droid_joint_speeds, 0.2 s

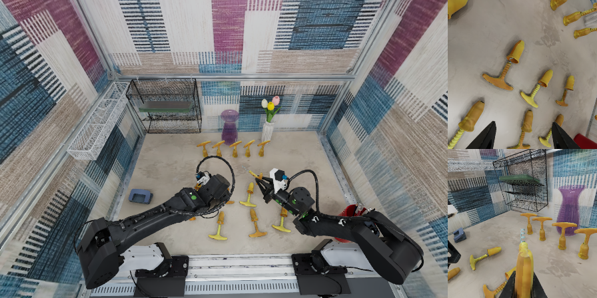R joints 33 74 13 61 -12 7, 283 -83 193, 72 70 -1, 69 -71 -13, 12. L joints -52 71 50 -32 -14 -80, 235 70 155, 53 -32 -79, 37 -75 55, 54. Camera -113 60 883, 63 0 -78, -1 -100 -1

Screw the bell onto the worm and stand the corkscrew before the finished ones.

[0.07, 0.02, -0.01, 0.04, 0.11, -1.96, 1.00, 0.08, -0.25, -0.46, -0.41, -0.25, 0.51, 0.41]
